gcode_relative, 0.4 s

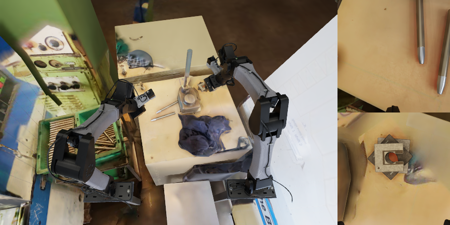R 489 -193 108, 30 15 -94, 43 -90 -1, 91. L 376 167 98, 46 -38 -80, -84 -49 -24, 0. Camera -89 45 908, 46 0 -89, -2 -100 -1

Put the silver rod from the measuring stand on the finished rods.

T1 G91 G1 X0.0 Y0.0 Z0.0 A0.0 B0.0 C0.0 S92.0
T2 G91 G1 X2.6 Y-19.0 Z-19.4 A1.3 B4.3 C5.2 S45.4
